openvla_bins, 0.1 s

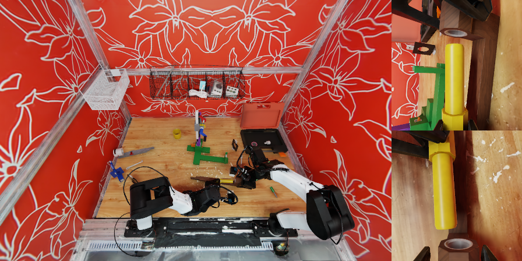R 231 275 854, -49 50 71, 16 -75 64, 48. L 118 276 847, 50 -30 81, 2 94 34, 24. Camera 881, -1 -65 -76

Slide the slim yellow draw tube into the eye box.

128 128 128 127 129 129 116 128 128 128 128 128 128 0
